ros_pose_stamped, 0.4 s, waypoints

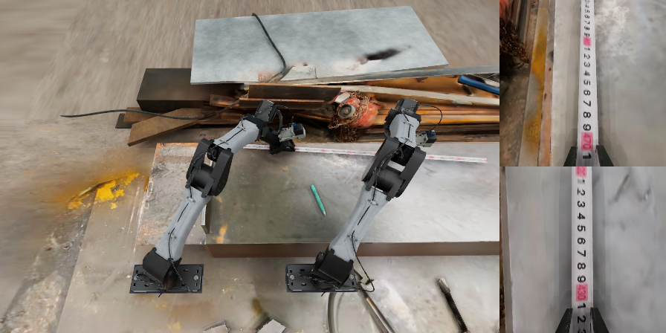R 425 -576 33, -3 -52 -86, -100 9 -2, 15. L 460 -181 21, -3 -78 -62, -100 7 -3, 15. Camera -97 -7 871, 49 -1 -87, -1 -100 1
right_pose: {position: {x: 0.4246, y: -0.5764, z: 0.0329}, orientation: {x: 0.648, y: -0.713, z: 0.188, w: 0.191}}
right_gripper: {position: 0.0148}
left_pose: {position: {x: 0.4595, y: -0.1814, z: 0.0209}, orientation: {x: 0.611, y: -0.662, z: 0.305, w: 0.308}}
left_gripper: {position: 0.0152}

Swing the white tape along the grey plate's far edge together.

right_pose: {position: {x: 0.4556, y: -0.5829, z: 0.0363}, orientation: {x: 0.670, y: -0.681, z: 0.210, w: 0.208}}
right_gripper: {position: 0.0000}
left_pose: {position: {x: 0.4571, y: -0.1769, z: 0.0172}, orientation: {x: 0.635, y: -0.646, z: 0.295, w: 0.305}}
left_gripper: {position: 0.0089}
